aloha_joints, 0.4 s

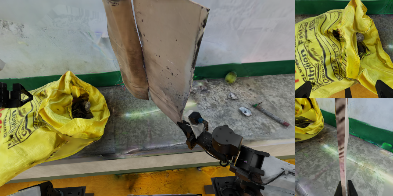R joints 50 54 15 19 11 1, 228 -138 150, 74 59 -34, 63 -77 4, 8. L joints 13 77 99 -84 7 10, 273 401 317, 48 -1 -88, 0 -100 1, 95. Camera 4 -2 692, 54 -2 -84, -6 -100 -2
[0.225, 1.336, 1.722, -1.473, 0.118, 0.182, 1.00, 0.872, 0.936, 0.256, 0.328, 0.190, 0.020, 0.09]

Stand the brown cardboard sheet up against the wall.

[0.225, 1.336, 1.722, -1.473, 0.118, 0.182, 1.00, 0.414, 1.065, 0.251, 0.527, -0.518, -0.155, 0.00]
